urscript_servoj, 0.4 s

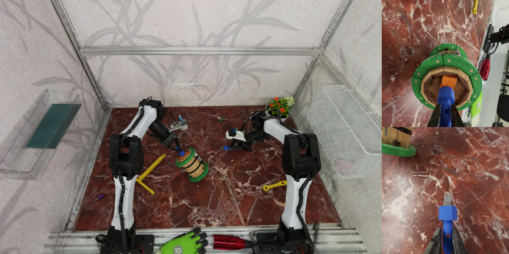R joints 4 125 93 -55 -44 -84, 413 -151 59, -1 70 -71, 100 1 -1, 12. L joints -12 131 119 -97 43 48, 351 111 141, -37 -63 -69, -64 -37 67, 12. Camera -124 66 885, 63 -1 -78, -1 -100 1
servoj([0.0679, 2.1853, 1.6216, -0.9521, -0.7758, -1.4613]) # right
rq_move(222) # right
servoj([-0.2029, 2.2849, 2.0762, -1.6863, 0.7526, 0.8312]) # left
rq_move(223) # left

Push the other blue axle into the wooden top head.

servoj([0.0679, 2.1853, 1.6216, -0.9521, -0.7778, -1.4613]) # right
rq_move(255) # right
servoj([-0.1797, 2.3381, 2.0015, -1.3693, 0.9062, 1.1287]) # left
rq_move(255) # left
